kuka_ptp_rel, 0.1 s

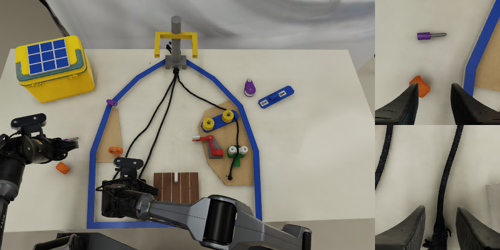R joints 74 134 -105 -24 65 95, 191 135 31, 38 -8 -92, -17 -99 2, 29. L joints 13 73 -45 0 48 1, 261 352 151, 35 7 -93, 21 -98 0, 30. Camera 9 14 857, 42 -5 -90, -2 -100 5

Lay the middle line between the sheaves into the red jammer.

R: PTP_REL {A1 -0.03, A2 0.21, A3 0.17, A4 -0.05, A5 -0.38, A6 0.15}
R: GRIP(29.1)
L: GRIP(30.3)
